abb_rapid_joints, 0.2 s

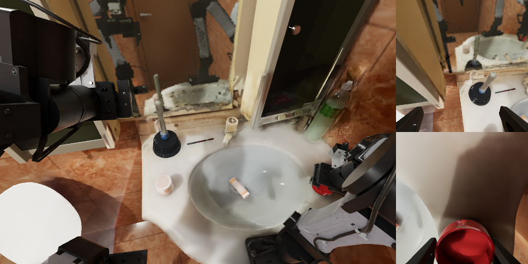R joints -58 80 35 -31 -7 -27, 153 -427 18, 23 -13 -96, -50 -87 0, 65. L joints -25 53 67 -48 -19 -13, 279 166 318, 84 -3 -54, -3 -100 0, 92. Camera -51 3 557, 66 -8 -75, -11 -99 0
T_ROB_R: MoveAbsJ [-58.2,80.4,35.3,-30.7,-6.9,-27.3], vmax, fine, tool0;
T_ROB_R: g_MoveTo 64.5;
T_ROB_L: MoveAbsJ [-24.7,53.2,66.9,-48.2,-18.6,-13.0], vmax, fine, tool0;
T_ROB_L: g_MoveTo 92.0;

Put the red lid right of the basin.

T_ROB_R: MoveAbsJ [-58.4,80.6,35.6,-31.0,-6.6,-27.5], vmax, fine, tool0;
T_ROB_R: g_MoveTo 58.7;
